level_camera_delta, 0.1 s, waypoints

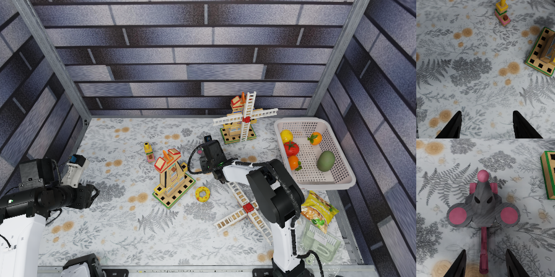R 4 840 570, -20 71 67, 96 0 29, 42. L -383 668 336, 10 82 56, 98 0 -18, 57. Camera 874, 0 77 64, 100 0 0

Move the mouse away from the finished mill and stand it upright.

R498497503502499501499 L500500500499500500499
